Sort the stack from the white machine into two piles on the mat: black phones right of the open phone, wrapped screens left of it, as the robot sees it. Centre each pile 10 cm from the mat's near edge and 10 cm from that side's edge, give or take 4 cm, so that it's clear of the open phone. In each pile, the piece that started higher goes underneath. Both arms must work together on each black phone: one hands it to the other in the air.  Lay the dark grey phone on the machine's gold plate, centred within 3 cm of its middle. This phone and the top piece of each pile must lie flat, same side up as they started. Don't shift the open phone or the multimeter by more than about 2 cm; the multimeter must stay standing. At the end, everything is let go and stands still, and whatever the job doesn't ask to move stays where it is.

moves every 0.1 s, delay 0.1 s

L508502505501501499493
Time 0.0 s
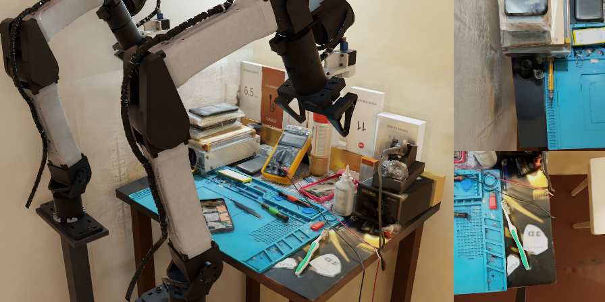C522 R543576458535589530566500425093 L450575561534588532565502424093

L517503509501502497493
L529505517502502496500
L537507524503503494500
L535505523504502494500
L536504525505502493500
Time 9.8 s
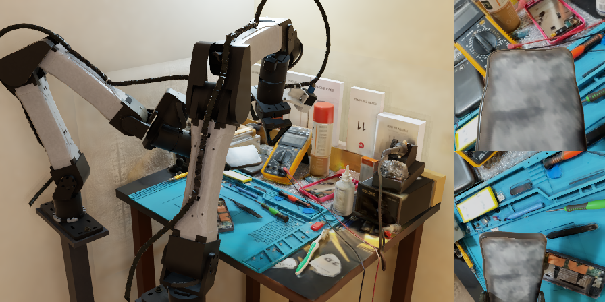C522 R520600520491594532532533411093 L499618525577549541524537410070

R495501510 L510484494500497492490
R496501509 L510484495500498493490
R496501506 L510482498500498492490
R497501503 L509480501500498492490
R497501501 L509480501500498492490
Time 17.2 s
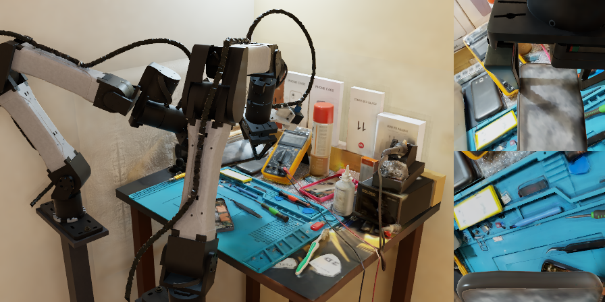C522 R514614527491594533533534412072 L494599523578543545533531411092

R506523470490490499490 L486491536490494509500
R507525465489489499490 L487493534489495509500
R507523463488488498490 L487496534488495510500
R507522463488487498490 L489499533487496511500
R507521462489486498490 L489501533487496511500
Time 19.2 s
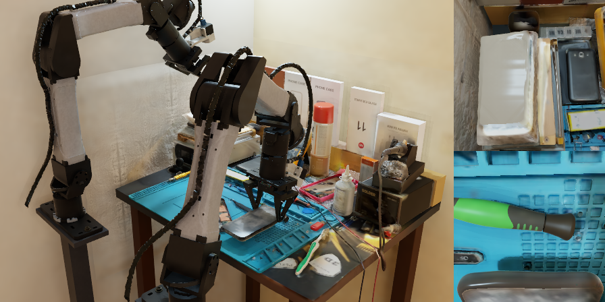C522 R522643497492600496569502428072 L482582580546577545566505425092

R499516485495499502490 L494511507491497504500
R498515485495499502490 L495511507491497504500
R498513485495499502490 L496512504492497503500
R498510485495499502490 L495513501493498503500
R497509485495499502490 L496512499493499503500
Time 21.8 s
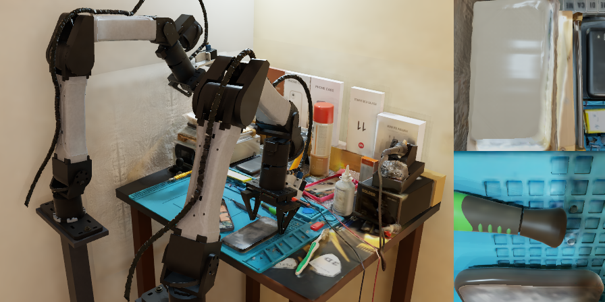C522 R521647492490599489570499429084 L482601587537584539568503427092

R502464503505498497500 L505531522507500502500
R501454502508497494500 L503525518506500501500
R501446500510496493500 L503520515505500501500
R502444500512495491500 L502518513504500501500
R502451500512494490500 L500517511503500501500
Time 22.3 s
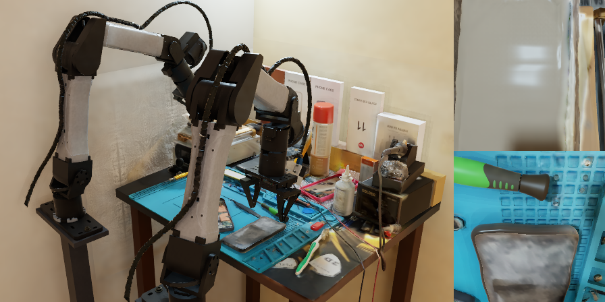C522 R521637491493600493571500430084 L484612592537583542568506427092

R502460499511494491500 L499516508503500501500
R501467499509494492500 L499516506
R500475498507495494500 L499515504
R499480498506496495500 L499513503
R499482499505497495500 L498511503
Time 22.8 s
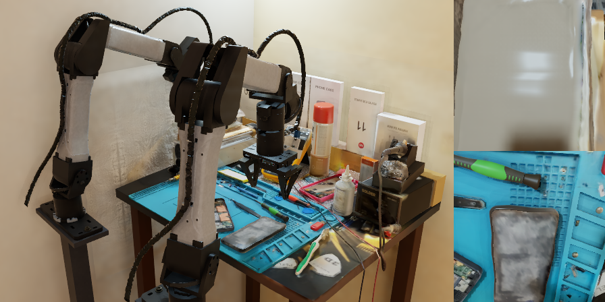C522 R522625491502600503575501434084 L484615594537582544568507427092

R499483499506497495500 L498509502
R500482500506497495500 L498509502
R500482500506497495500 L497510502
R500481501507497495500 L498508501
R500484501506498496500 L498505502
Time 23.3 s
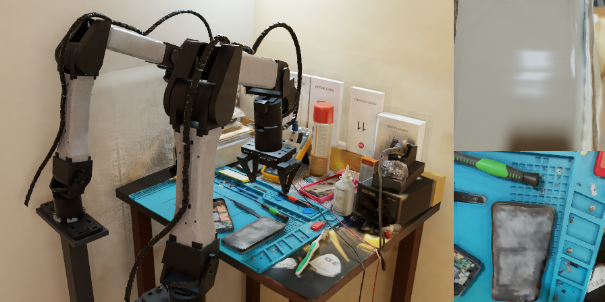C522 R522621490505600506577500436084 L484616594537582543568508427092

R500487502505499496500 L499501502
R500490502504499497500
R500491502504499497500
R500492502504499498500
R500492502504499498500
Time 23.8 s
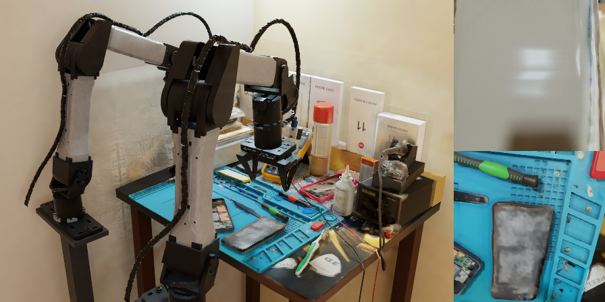C522 R522620490506600507578500437084 L484617594537582544568509427092

R500492502503499498500
R500494502
R500498502
hold
hold
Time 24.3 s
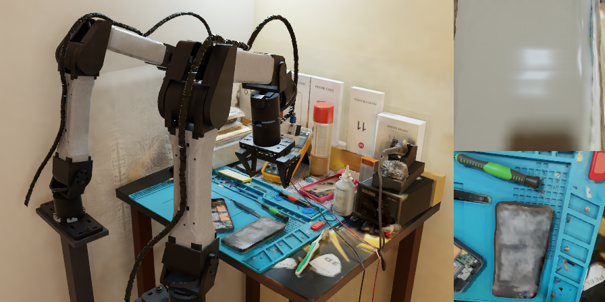C522 R522618490508599509578500438084 L484617595536582544568509427092

hold
L500501499499500500482
L500500499499500500482
L500500499499500500489
L500500499499500500492
L500500499499500500492
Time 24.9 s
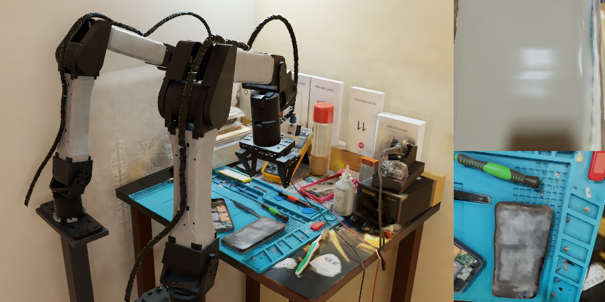C522 R522618490508599509578500438084 L484617595536582544568509427083

L500500499499500500492
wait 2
L502490498501500499490
L504480497503501497490
L501472486504501495490
L498465475506501493490
L493468463506500494490
L491475456505500494490
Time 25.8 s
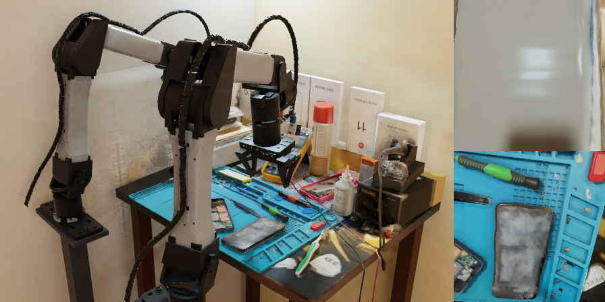C522 R522618490508599510578500438084 L482615591537582544568508427082

L491484456504500496490
L488493459503499497490
L487494460502498497490
L487493460503498497490
L487492460503498496490
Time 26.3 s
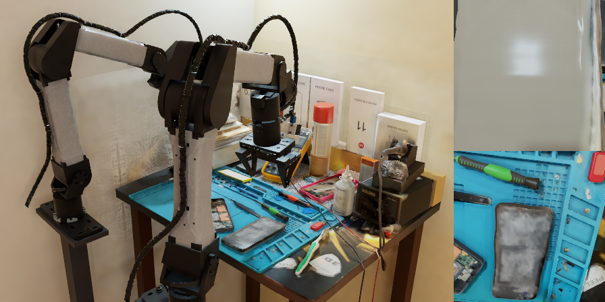C522 R522618490508599510578500438084 L477614572538582542567508426082

L487493460503498496490
L485495460502497497490
L485496461502497497490
L484498461502497497490
L483499461502496498490
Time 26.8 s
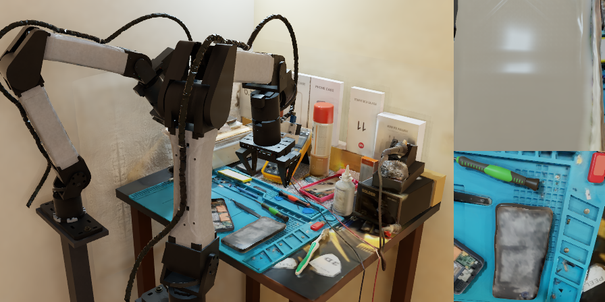C522 R522618490508599510578500438084 L472615555539583541566507425082

L483502462502496498490
L483504463501495498490
L482506464501495498490
L484515470501495498490
L485524477502494498490
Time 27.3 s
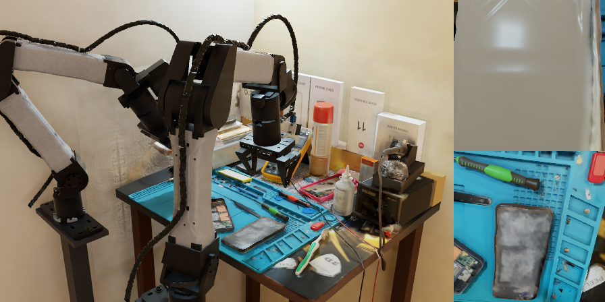C522 R522618490508599510578500438084 L467618537539584539564506423082

L487530483502494498490
L493532492503494496490
L502529501504495493490
L507525506505495491490
L511520507505497490490
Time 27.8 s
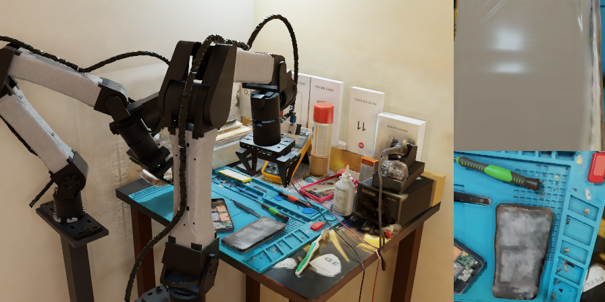C522 R522618490508599510578500438084 L460635529532587538565508425082

L513514507505497490490
L513506506505498491490
L513503506504498491490
L510503506504498492490
L508504505504499493490
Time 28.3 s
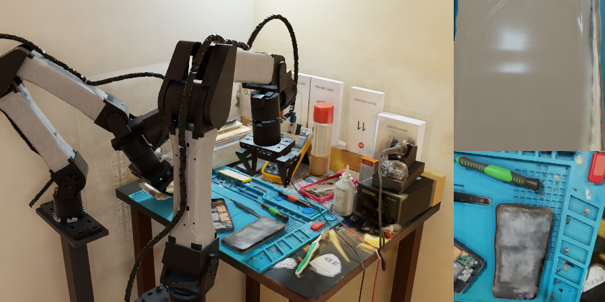C522 R522618490508599510578500438084 L461642530534586539567507426082

L506503504504499494490
L507502504504499494490
L507502504504499495490
L506503504504499495490
L505503505504499495490
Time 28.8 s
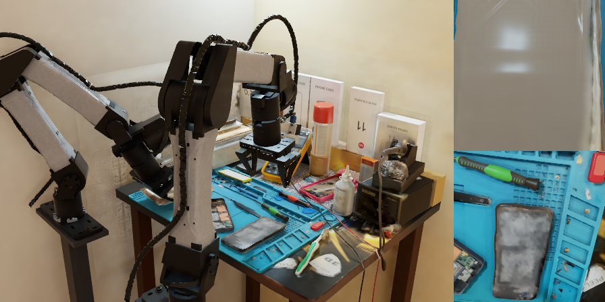C522 R522618490508599510578500438084 L462646530535585539567506426082

L504501504504499495490
L503500504503499496490
L503499503503499497490
L503498503503499497490
L503498502503500497490
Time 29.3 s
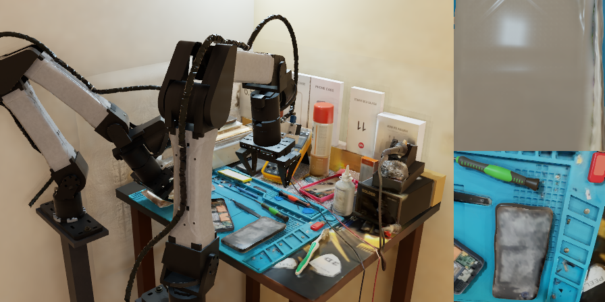C522 R522618490508599510578500438084 L462647530536584540567506426082

L502498503503499497490
L501497503503499497490
L501497503502499498490
L501498503502499498490
L501498503
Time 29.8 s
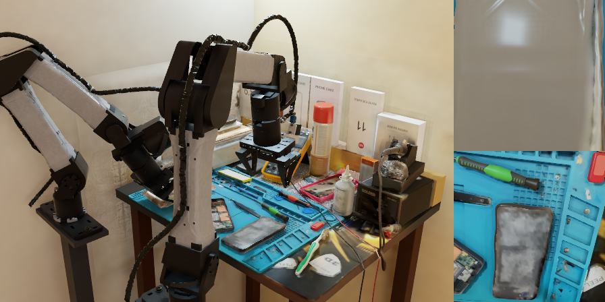C522 R522618490508599510578500438084 L463647530537584541567506426082

L501498502
L501498502
L502498502
L502498501
L502498501
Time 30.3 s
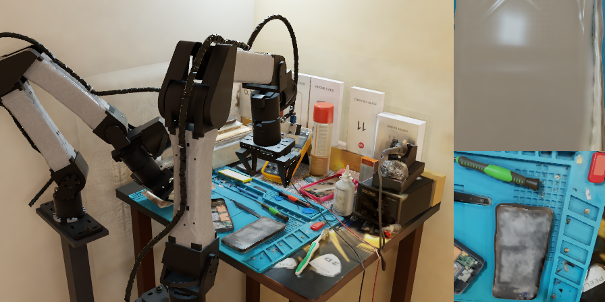C522 R522618490508599510578500438084 L463647531538582542568506427082

hold
L499501497
L499501497
L499501497498501501514
L499501497498501501509
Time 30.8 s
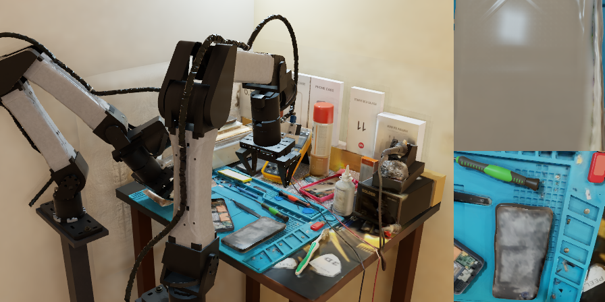C522 R522618490508599510578500438084 L463646531539581543568506427083

L499501497498501501506
L499501497
L499501498
hold
hold
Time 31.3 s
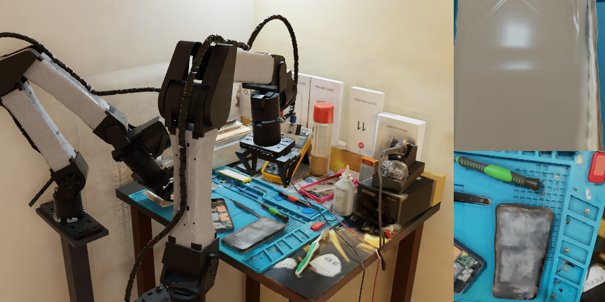C522 R522618490508599510578500438084 L463646531538582542568506427091

hold
L501488500
L500477499
L500460505
L497451509501500500500
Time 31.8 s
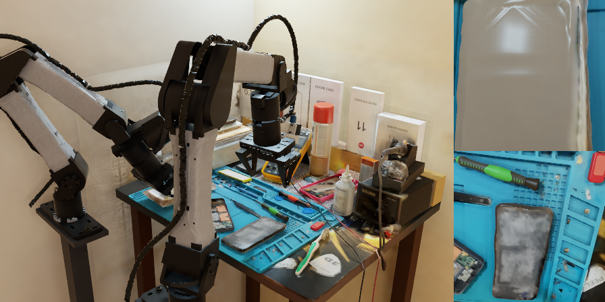C522 R522618490508599510578500438084 L464641531540582542568504427091

L496455525502500501500
L497463537504502501500
L500472546504503502500
L507473547505506500500
L514471548505508498500
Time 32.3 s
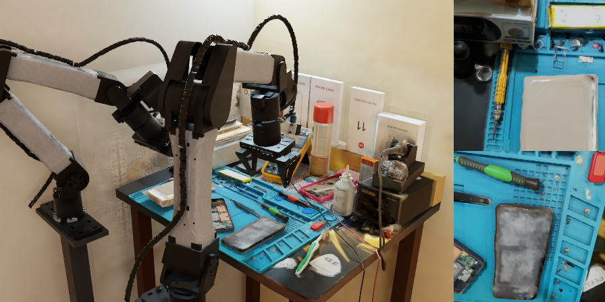C522 R522618490508599510578500438084 L464622546541578547573502432091

L519468549506509495500
L522465551507509493500
L524462553508509492500
L524462553509508491500
L524462553509507491500
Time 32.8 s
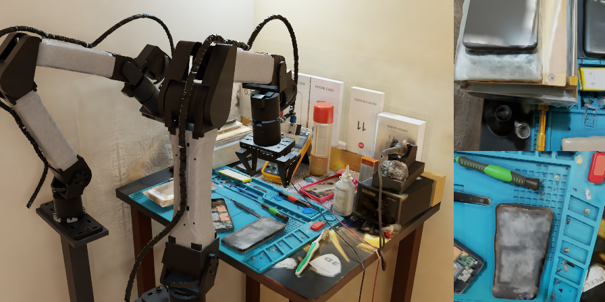C522 R522618490508599510578500438084 L467610568545573551573502432091

L522468543508507492500
L519473535507506493500
L515484520505506495500
L511491511504505497500
L509496505503504498500
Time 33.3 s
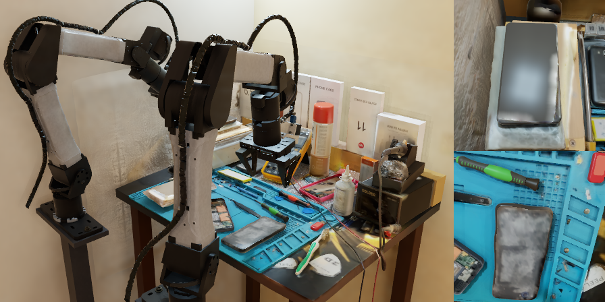C522 R522618490508599510578500438084 L472600582552567553571501430091

L508497505503503498500
L508497505503502498500
L507497505503502498500
L506497505502502499500
L505497503
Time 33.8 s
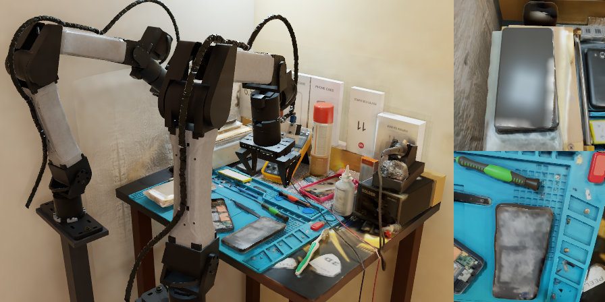C522 R522618490508599510578500438084 L473600582553566553570501428091

L503497502
L501498501
hold
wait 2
L505506505501500500495
L511513510502500499495
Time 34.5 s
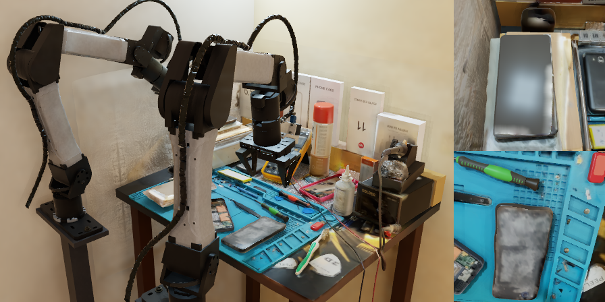C522 R522618490508599510578500438084 L474599583555565553569501427090

L518522518504500499500
L522528522505500498500
L519529521505499499500
L517529518504499499500
L515524515504499499500
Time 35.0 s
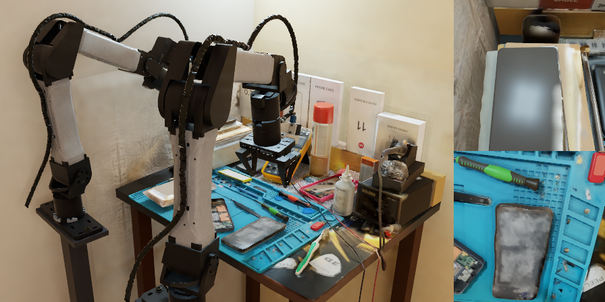C522 R522618490508599510578500438084 L481607591556562555569502427086

L512522512504499499500
L509521509503499500500
L506519506
L504518504
L502518502
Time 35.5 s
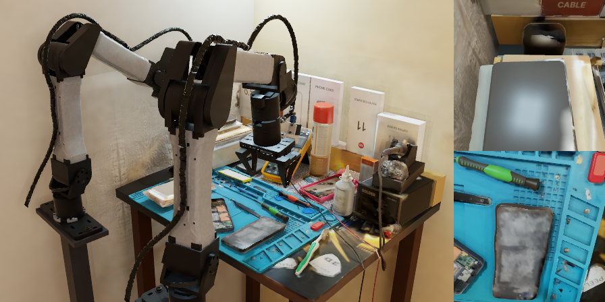C522 R522618490508599510578500438084 L486612596558559557569503427086

L501519500
L500520499
L500521498
L499521498
L498518497
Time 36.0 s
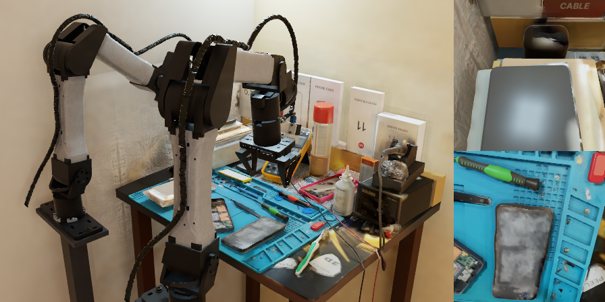C522 R522618490508599510578500438084 L487615598558557558569504427086

L498516496
L497514495
L497514495
L497515495
L497515494
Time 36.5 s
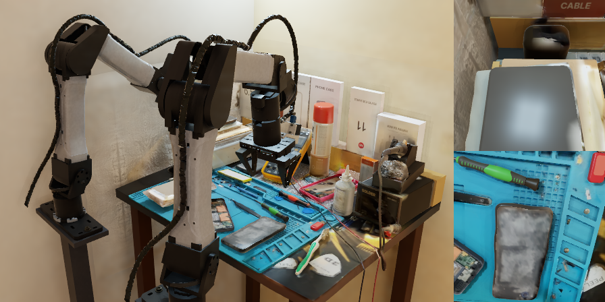C522 R522618490508599510578500438084 L488616599558557558569504427086

L497513495
L498508497
L499502500
hold
hold
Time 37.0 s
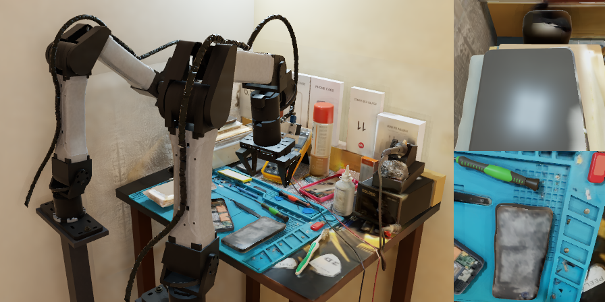C522 R522618490508599510578500438084 L487619597556559558569505428086

hold
R500500500500500500510 L500500500500500499471
R500500500500500500510 L500500500500500499471
R500500500500500500505 L500500500500500499485
L500500500500500499485
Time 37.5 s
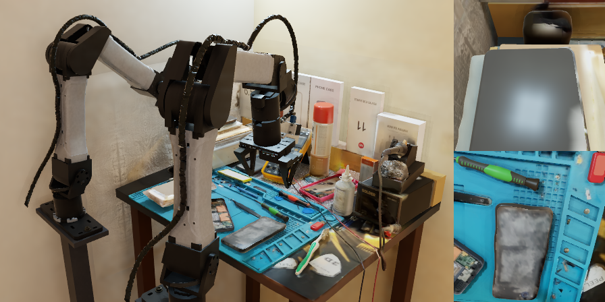C522 R522618490508599510578500438093 L487619597556559558569505428073

L500500500500500499485
hold
hold
hold
L500490500501500499490
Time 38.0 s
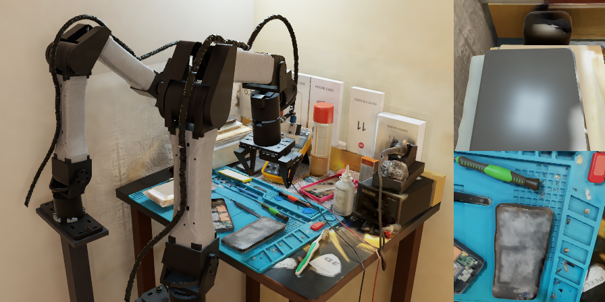C522 R522618490508599510578500438093 L487619597556559558569505428073

L501480499502500498490
L503472487505503497490
L505463475508506497490
L506462474508506497490
R500497502501503501500 L508465470510508497490
R501494505502505503500 L507472467511508498490
R501492507503507504500 L506481462512509499490
